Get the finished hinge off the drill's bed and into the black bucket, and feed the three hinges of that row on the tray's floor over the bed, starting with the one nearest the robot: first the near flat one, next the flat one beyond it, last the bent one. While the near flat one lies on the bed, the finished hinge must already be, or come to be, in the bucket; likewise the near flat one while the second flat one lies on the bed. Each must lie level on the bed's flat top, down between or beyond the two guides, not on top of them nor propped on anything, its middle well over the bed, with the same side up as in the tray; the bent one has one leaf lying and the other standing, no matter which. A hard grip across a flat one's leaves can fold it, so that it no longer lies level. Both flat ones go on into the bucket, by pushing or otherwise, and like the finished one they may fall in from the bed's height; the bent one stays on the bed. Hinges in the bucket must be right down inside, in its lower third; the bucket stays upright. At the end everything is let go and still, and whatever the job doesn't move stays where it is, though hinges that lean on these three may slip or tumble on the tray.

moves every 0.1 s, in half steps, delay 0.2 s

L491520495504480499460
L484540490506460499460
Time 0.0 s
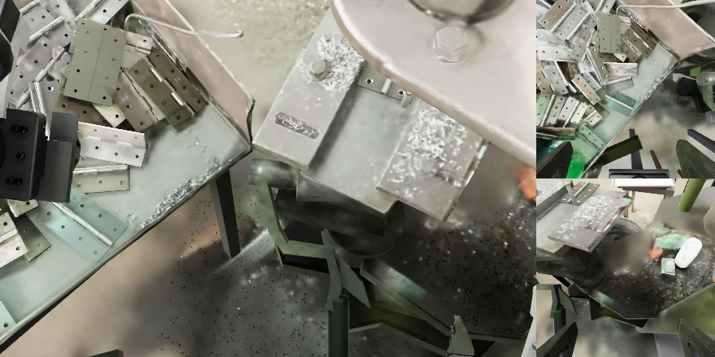C568 R554653275510556582599498489092 L446634310507590544599500486092

L475570486525436502460
L470584487542418508477
L465594481552410510490
L459594486559404513500
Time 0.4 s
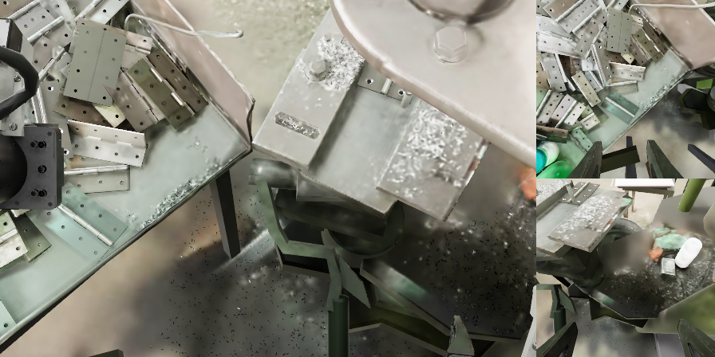C568 R554653275510556582599498489092 L446649310493582557599502510031

L462596488561406513500
L466594487563406514500
L474594488556414511500
L482594491550420510500
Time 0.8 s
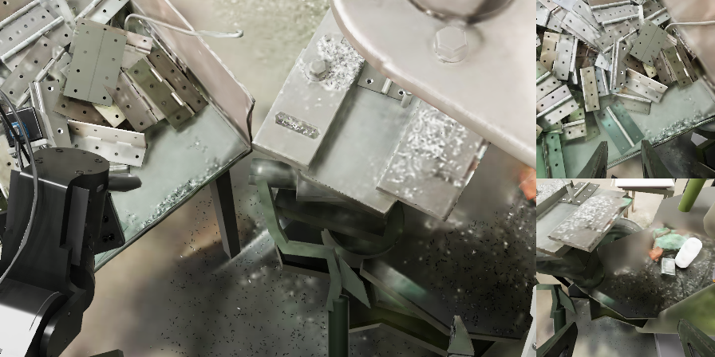C568 R554653275510556582599498489092 L447667310468565569591501541031

L485582494538436510500
L491572497530450507500
L494542501521468507500
L498526502513480506500
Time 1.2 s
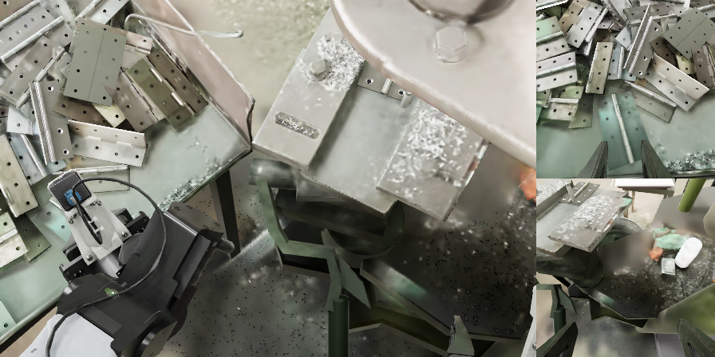C568 R554653275510556582599498489092 L447687308443554563576503565031

L499504504511488504500
L499492506512494502500
L502484510512496500500
L501484508510496500500
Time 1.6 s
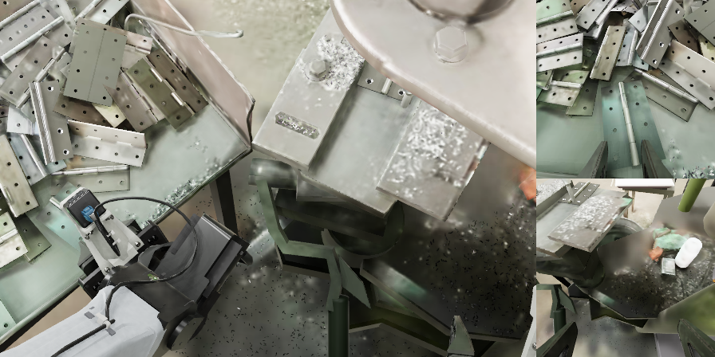C568 R554653275510556582599498489092 L447692307438551559571505570031

L501484508510496500500
L501484508511498502500
L501486508508498501500
L501490506
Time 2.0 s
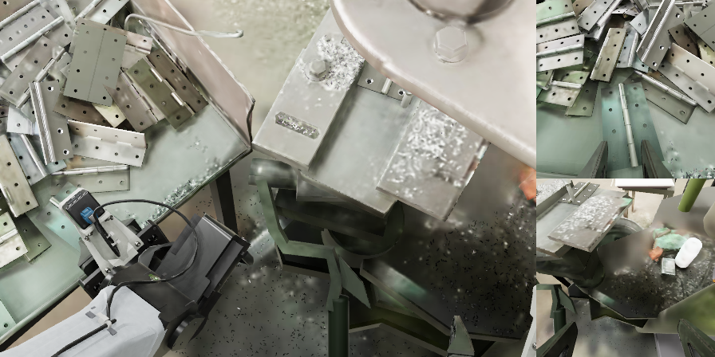C568 R554653275510556582599498489092 L447691307437550560570503571031

L503492506
L503494506
L503494506
L503496506
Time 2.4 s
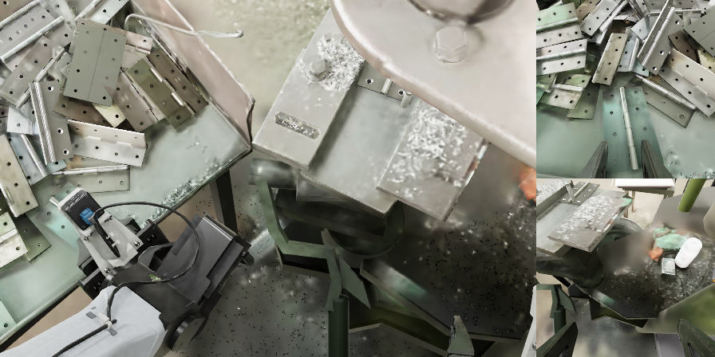C568 R554653275510556582599498489092 L447691308436548560570503572031

L503496504
L503496504
hold
hold
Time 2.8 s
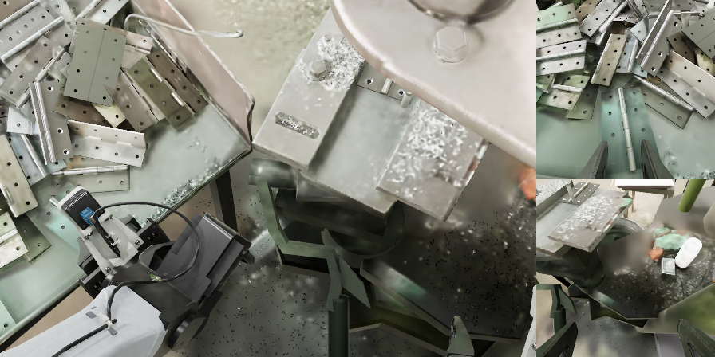C568 R554653275510556582599498489092 L447690308437548560570502572031

hold
hold
L501520496
L503538493
L498552490
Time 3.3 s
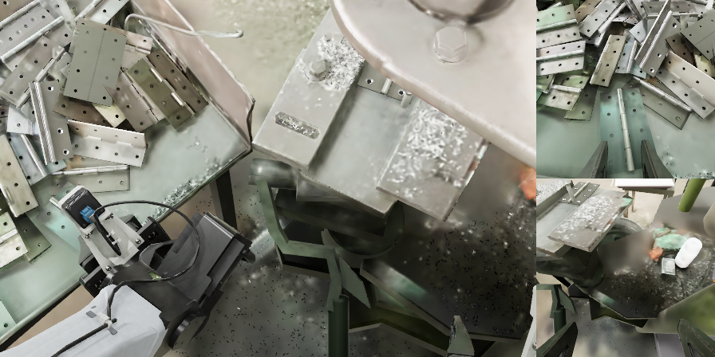C568 R554653275510556582599498489092 L447690309437548561570500572031

L491560481491500507500
L486546478489498508500
L486532476491498507500
L487522480493498505500
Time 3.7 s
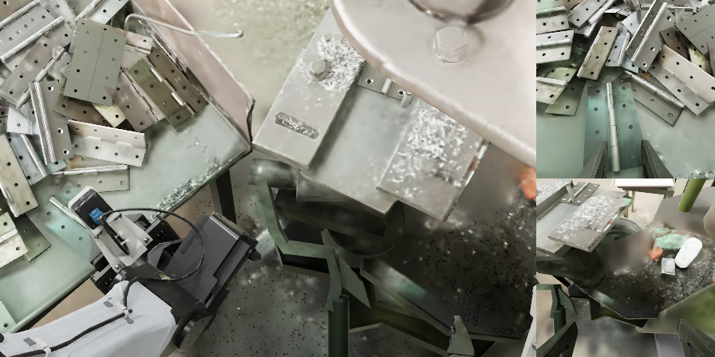C568 R554653275510556582599498489092 L449695310438548562570498571031

L487520480493500505500
L487520480493500507500
L485522480491500507500
L489516483493500505500
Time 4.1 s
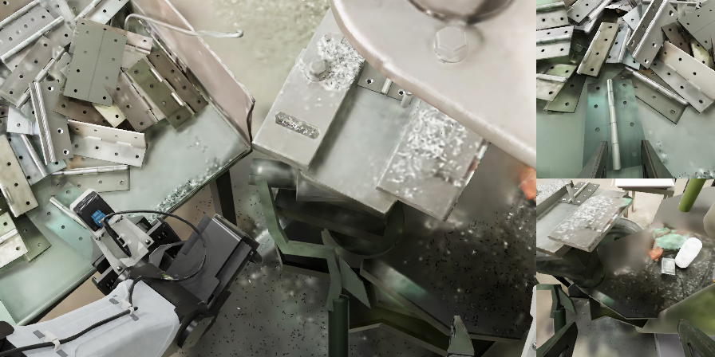C568 R554653275510556582599498489092 L449696310438548562570498572031

L493508491
L495504495
L497504494
L499504496
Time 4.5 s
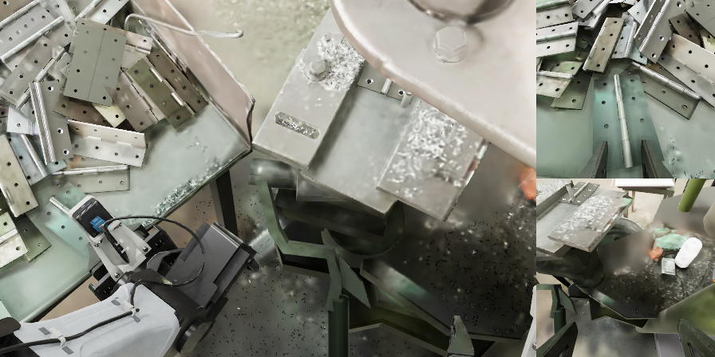C568 R554653275510556582599498489092 L448697308436548561570502572031

L500504498
L500504498
L500504498
L500504498
L502504498
L502504498
L502504498
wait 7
L500502500500500498470
L500502500500500500470
L500500500500500500491
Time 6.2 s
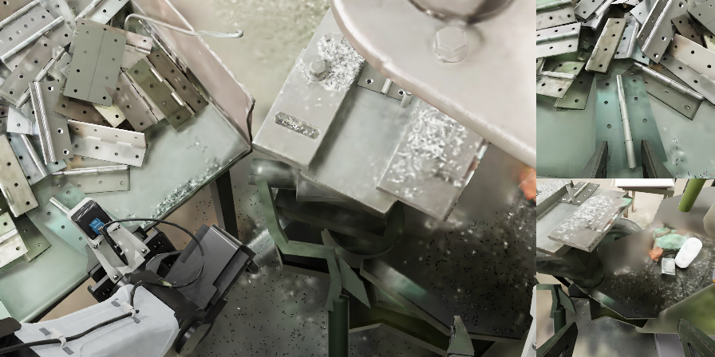C568 R554653275510556582599498489092 L448697308437548561570501572009

L500502500500500500495
L498502500500500500495
L498502500500500500495
L503494495502500498495
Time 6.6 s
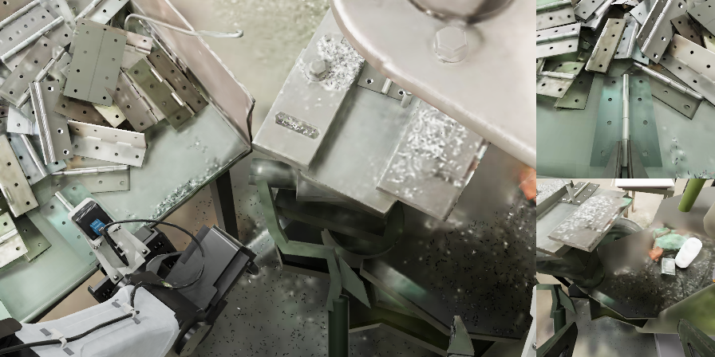C568 R554653275510556582599498489092 L447697308436547561570502572006

L509486491505500495495
L515460479503506495495
L522436472503512495495
L538402482506526497495
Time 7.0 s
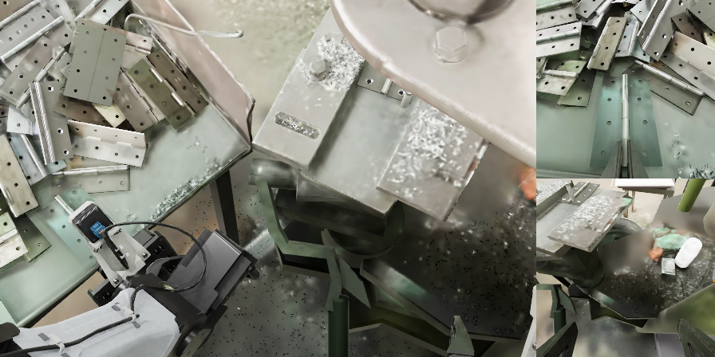C568 R554653275510556582599498489092 L448696303438551560572507569006

L552372496510538500495
L573348513512552502495
L589334522515560504495
L593330522513566504495
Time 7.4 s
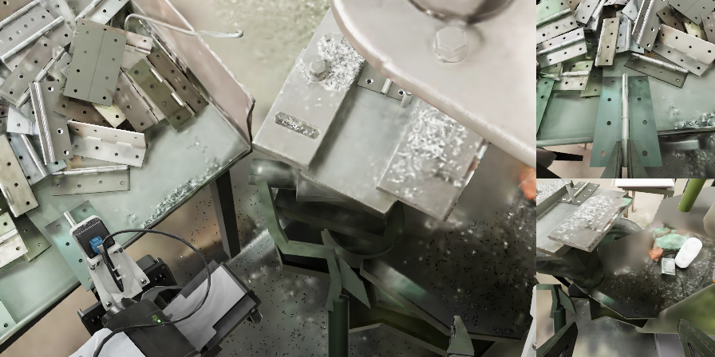C568 R554653275510556582599498489092 L454685298451555567584509554006

L590330516511566506495
L587328511511566506495
L586328507511566504495
L595340501512566502495
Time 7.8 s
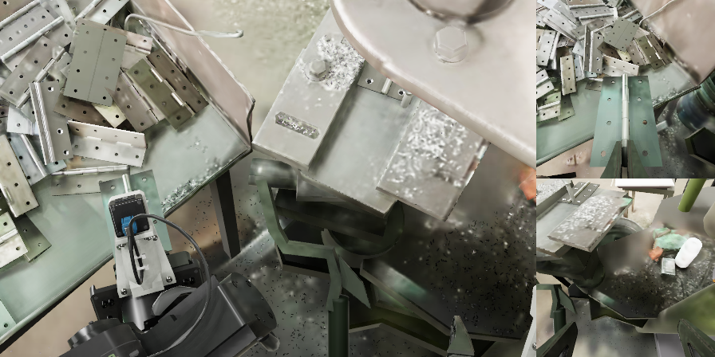C568 R554653275510556582599498489092 L470664299480556580598506520006

L607350497514566500495
L624384490512566498495
L638408490512564496495
L639440494512558496495
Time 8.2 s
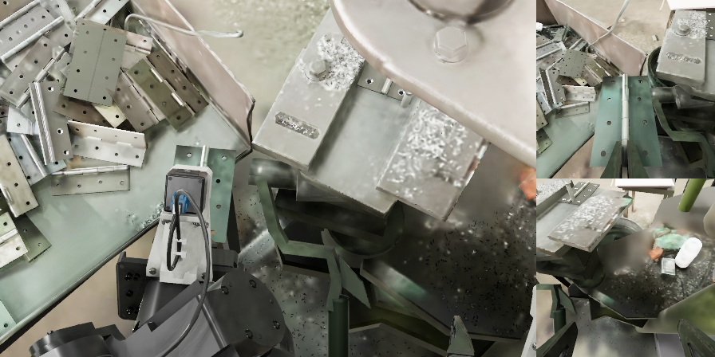C568 R554653275510556582599498489092 L488647298512556582598504483006

L635454499511554494495
L592478516513532492495
L553496530513514492495
L519502531513502494495
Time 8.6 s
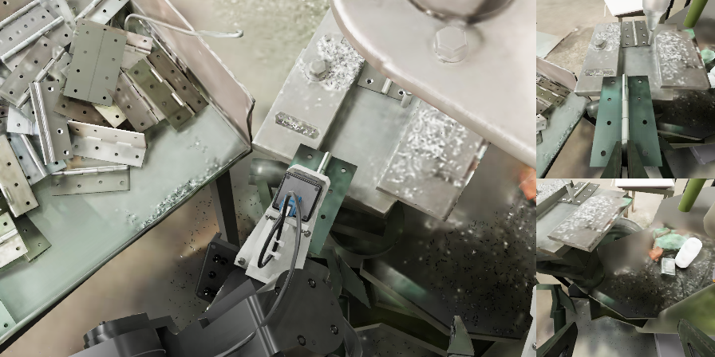C568 R554653275510556582599498489092 L512647297539554574588500453006

L501508530510494498495
L494488525510492496495
L493472521512492496495
L493466519512492496495
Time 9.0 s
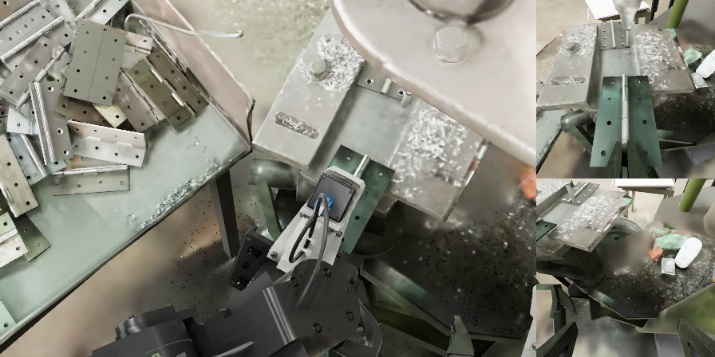C568 R554653275510556582599498489092 L514652299541554573587500451006

L493466517512492496495
L493466517511492494495
L493466517511492494495
L490470516510492496495
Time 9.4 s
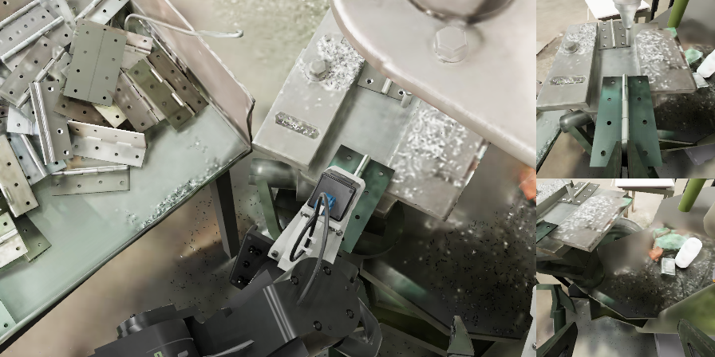C568 R554653275510556582599498489092 L514651299542553574587500451006

L490476514508492497495
L495476509506494497495
L499478506505496495495
L501480504
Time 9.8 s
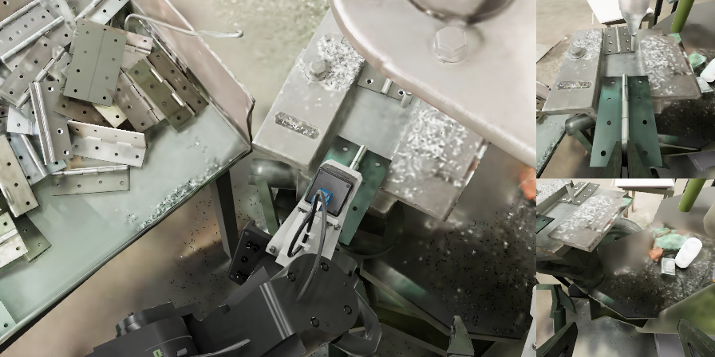C568 R554653275510556582599498489092 L513650301539551577589502454006

L502482502
L502484500
L502488500
L502492498
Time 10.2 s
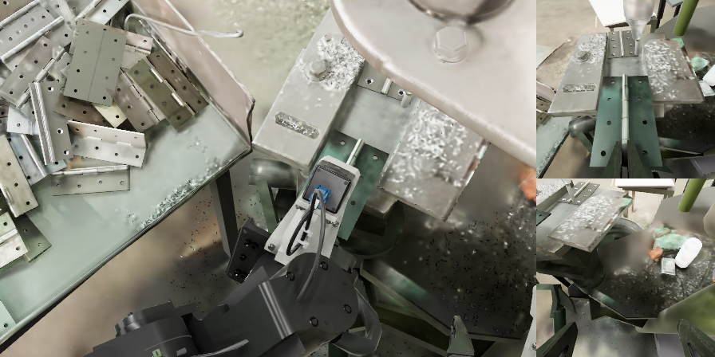C568 R554653275510556582599498489092 L513649301539550578589501454006

L500496498
hold
hold
hold
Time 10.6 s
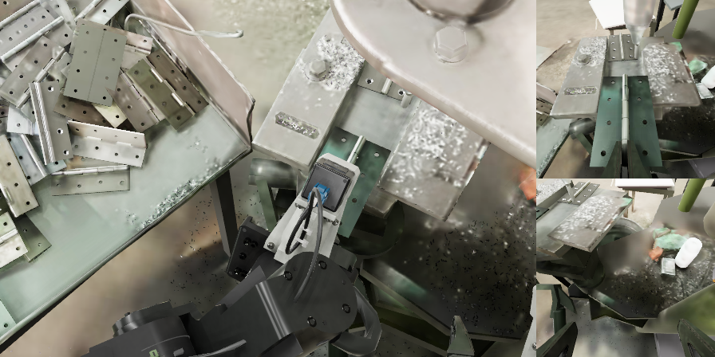C568 R554653275510556582599498489092 L513648301539549578589501454006

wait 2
L498514500496502503495
L494526501495504505495
L494542501495502505495
L496558499495502505495
L495568497495502507495
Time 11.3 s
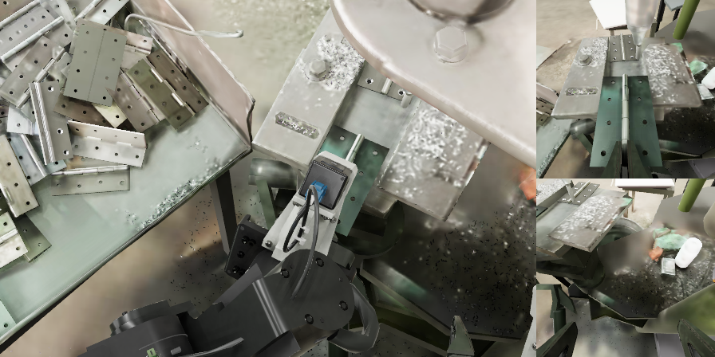C568 R554653275510556582599498489092 L513647302540548578589500455006

L491572495493502509495
L493556495493502509495
L493548493493502509495
L493542493493502509495
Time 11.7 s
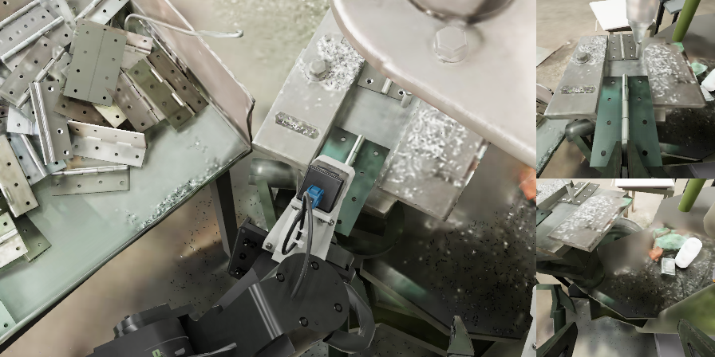C568 R554653275510556582599498489092 L513651302540547578589499455006

L493544493493502509495
L493542495493502509495
L493542493493502509495
L495534495493502507495
L497522496495502505495
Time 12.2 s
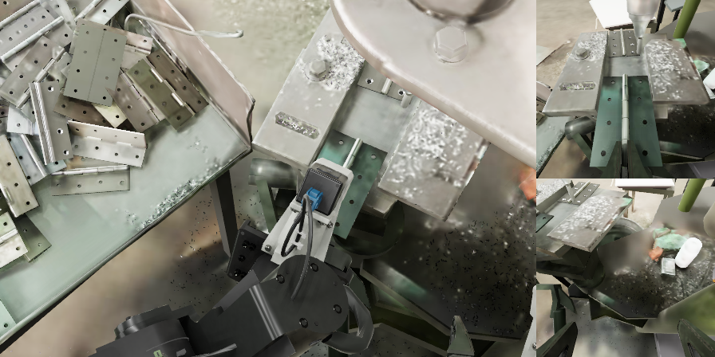C568 R554653275510556582599498489092 L513653302539549578589500455006

L498514498
L498512500
L498508500
L500504500
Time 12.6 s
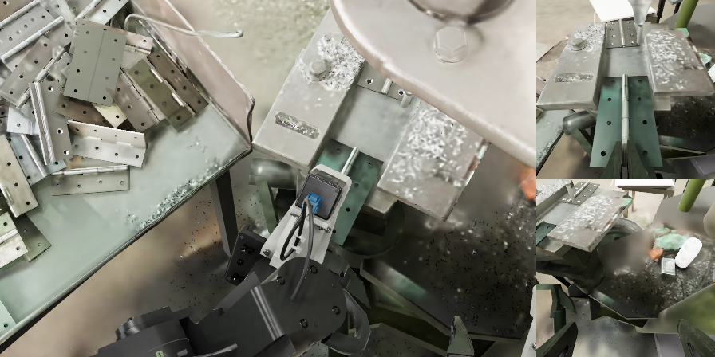C568 R554653275510556582599498489092 L512656301540551577589500454006

hold
hold
L507504509500502502495
L515506518498504502495
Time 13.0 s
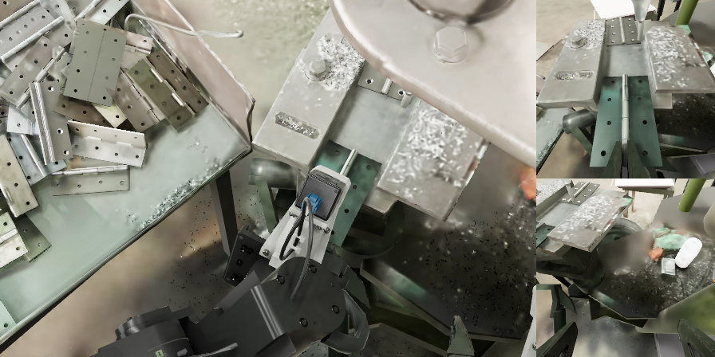C568 R554653275510556582599498489092 L512656301539551576589501454006

L526502534
L533502545498506502495
L539498555500506502495
L541498556500506502495
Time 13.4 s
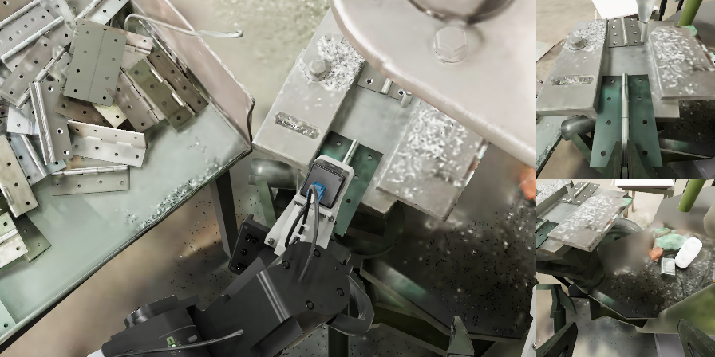C568 R554653275510556582599498489092 L514657306538551577589501455007

L541498556498506502495
L541500556498506500495
L543500556498506500495
L543500556498506500495
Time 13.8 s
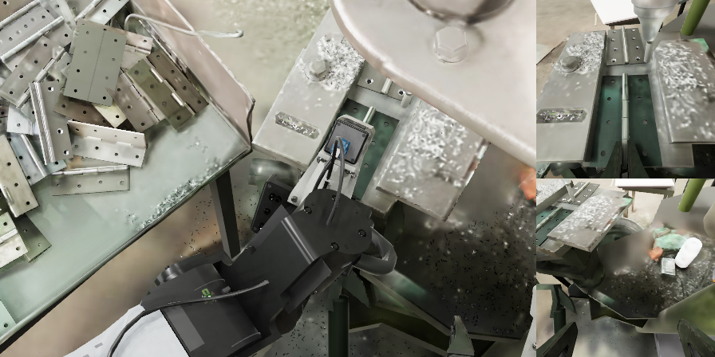C568 R554653275510556582599498489092 L519657316538551577590501455006

L541500552
L536498551
L528498538500504500495
L522498527
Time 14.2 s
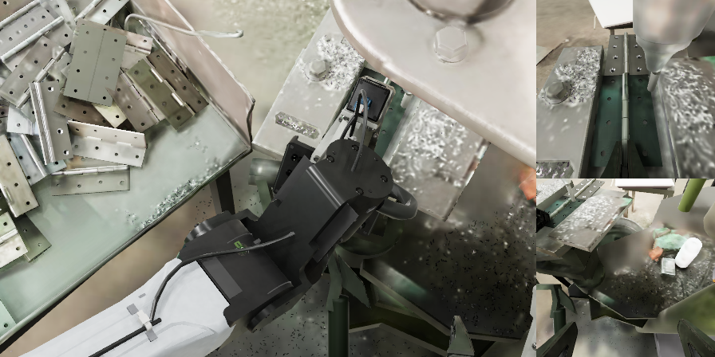C568 R554653275510556582599498489092 L524657325538551577590501455007

L517498516
L514498510
L513500508
L511498508
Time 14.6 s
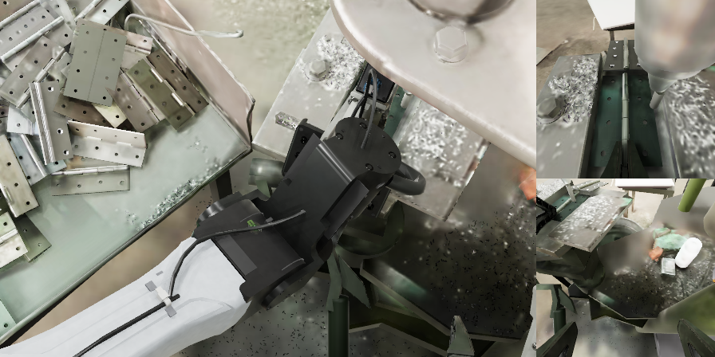C568 R554653275510556582599498489092 L525657328538551577589501455006

L511498506
L511498506
L511498504
L509500503
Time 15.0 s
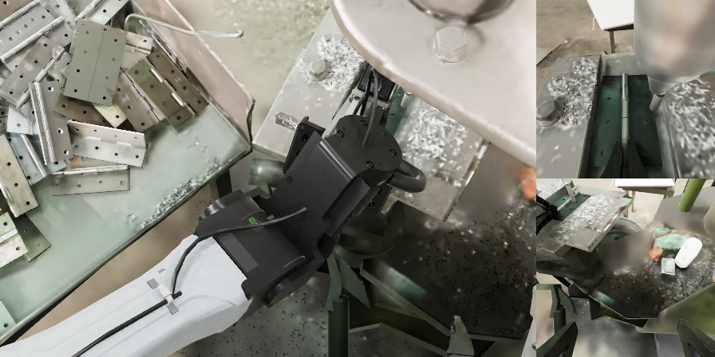C568 R554653275510556582599498489092 L526657329538551577589501455006

L504500499
hold
hold
hold
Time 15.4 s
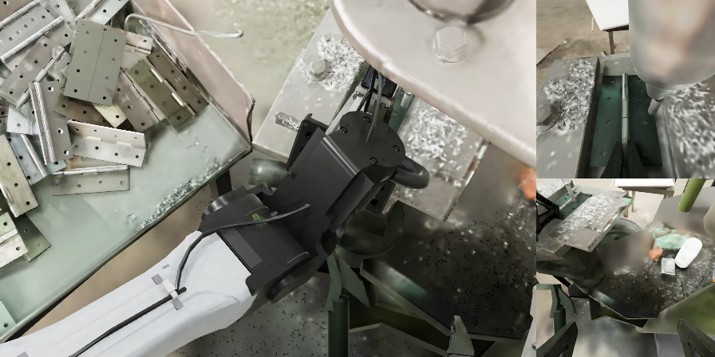C568 R554653275510556582599498489092 L526657329538551577589501455006

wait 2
L502498500500500500514
L502498500500500500512
L495478497501496496509
L485458492503488493500
L454438465499472492500
L426416439498456486500
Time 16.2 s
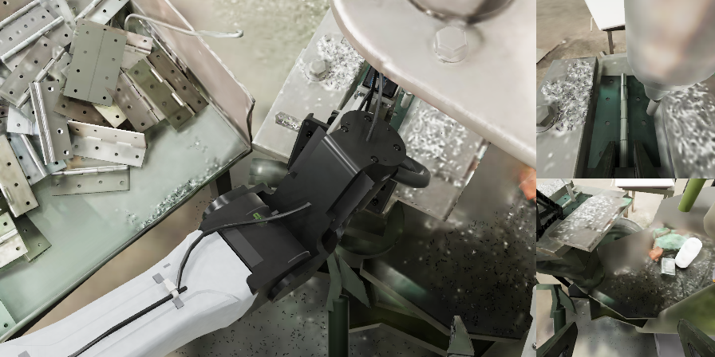C568 R554653275510556582599498489092 L525657328537554576589502455018

L402410418497444482500
L392406420499434478500
L373436449495426479500
L361466481491420479500
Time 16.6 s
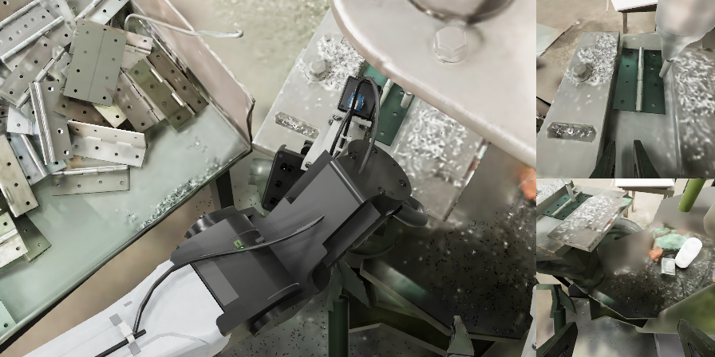C568 R554653275510556582599498489092 L514652315521563575596503471018

L352492501487418482500
L347500508485416482500
L347500506487418482500
L353500505489422481500
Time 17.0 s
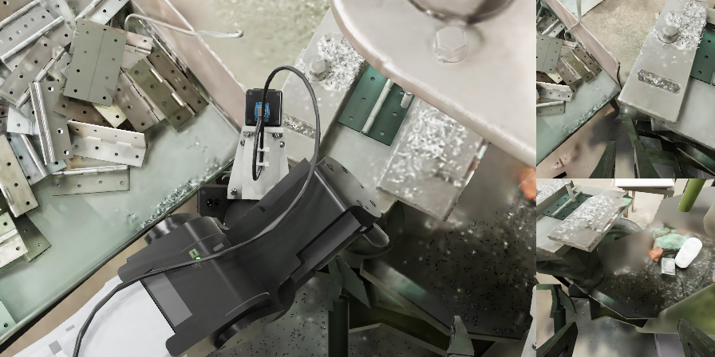C568 R554653275510556582599498489092 L487655311488575565599504514018

L355504503488422478500
L356506500488422478500
L374516508490420475500
L392526519492416473500
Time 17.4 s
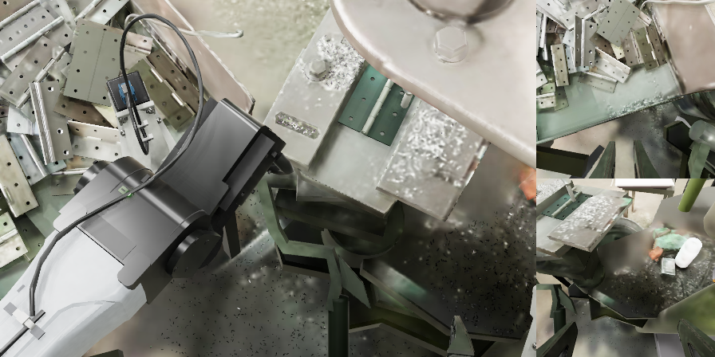C568 R554653275510556582599498489092 L464659311470583548587503550018

L423548537490414473500
L445562549489414471500
L460566557491414471500
L465566558493412471500
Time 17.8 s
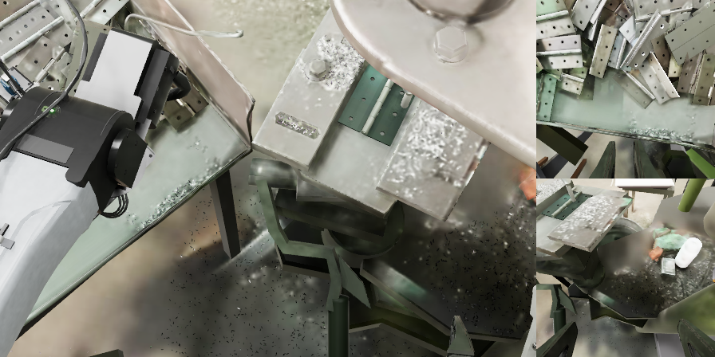C568 R554653275510556582599498489092 L449667317465590524557501582018

L470566553498416472500
L475572546498420474500
L485570531501434480500
L491568522502446486500
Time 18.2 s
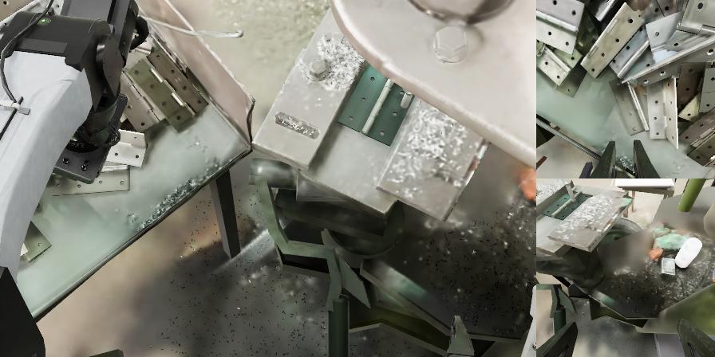C568 R554653275510556582599498489092 L443681327473596503518502598018

L494548513503462493500
L493534505502476498500
L492516499502484502500
L491506495501490504500
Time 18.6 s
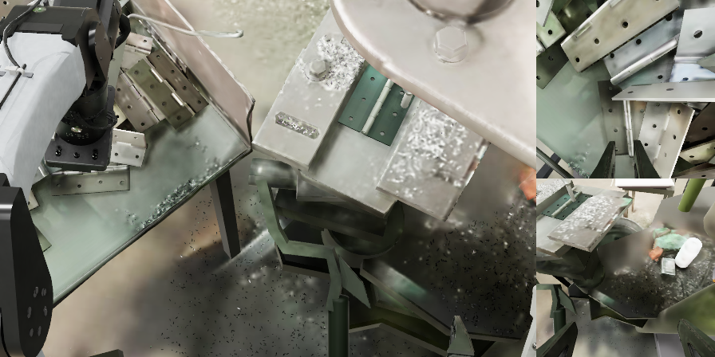C568 R554653275510556582599498489092 L443691331480598498497502600018

L490504489499492504500
L491504491499494504500
L490504489499494504500
L489504492499494506500
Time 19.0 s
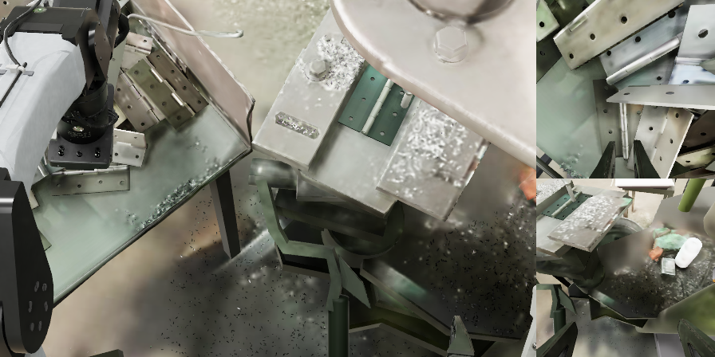C568 R554653275510556582599498489092 L443691331481598498495501600018

L490504489499496506500
L491504491499498504500
L493502493
L493498497
